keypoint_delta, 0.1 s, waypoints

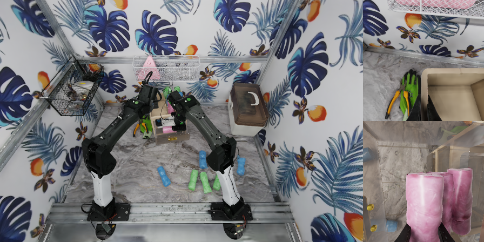R -40 675 486, -28 95 15, -17 -20 96, 28. L -190 612 636, -16 57 81, 98 1 19, 8. Camera 886, 0 78 62, 100 0 0

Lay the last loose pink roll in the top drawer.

R499506501504502483499498511 L498500501492502498508502501
